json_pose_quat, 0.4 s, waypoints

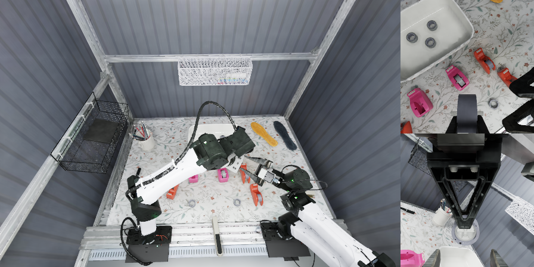R 195 -108 309, 42 89 19, 68 -45 58, 47. L 210 -53 329, 49 -33 -81, -57 -82 -1, 18. Camera -121 66 886, 63 0 -77, -2 -100 -1
{"right": {"position": [0.195, -0.108, 0.309], "rotation": [0.189, -0.406, -0.491, -0.747], "gripper": 0.047}, "left": {"position": [0.210, -0.053, 0.329], "rotation": [0.087, 0.906, -0.288, 0.297], "gripper": 0.018}}

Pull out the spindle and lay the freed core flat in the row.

{"right": {"position": [0.197, -0.101, 0.316], "rotation": [0.183, -0.385, -0.486, -0.763], "gripper": 0.048}, "left": {"gripper": 0.000}}
